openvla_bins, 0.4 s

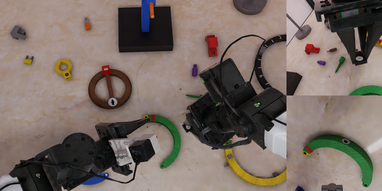R 107 65 762, -38 19 90, 53 84 5, 19. L 6 72 699, 79 -37 49, 35 93 15, 34. Camera 845, 0 -39 -92

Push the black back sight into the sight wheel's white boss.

121 119 123 132 121 141 16 128 128 128 127 128 128 92
